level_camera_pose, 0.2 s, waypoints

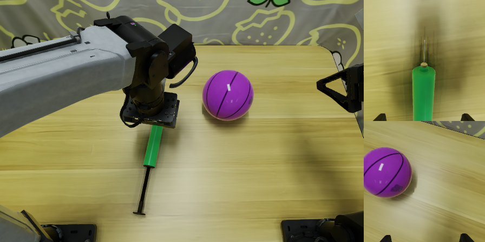R 274 299 207, -25 79 56, 93 4 37, 61. L -54 466 199, 0 100 0, 99 0 -14, 65. Camera 551, 2 92 39, 100 -3 0
R569575302475579556593504537061 L487617300500600500599500486065

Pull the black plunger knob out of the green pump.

R569575302475579556593504537060 L486626298499600499599501485066
